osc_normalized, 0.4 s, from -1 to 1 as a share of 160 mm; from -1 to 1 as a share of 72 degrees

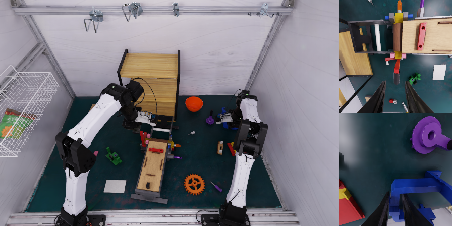R 492 -425 37, 15 10 -98, 99 2 15, 27. L 365 76 198, 9 -19 -98, -98 17 -12, 39. Camera -139 -67 873, 66 0 -75, -1 -100 0

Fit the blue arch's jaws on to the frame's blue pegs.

[0.000, -0.001, -0.001, 0.000, 0.000, 0.000, 0.43, 0.000, 0.000, 0.000, 0.000, 0.000, 0.000, 0.14]
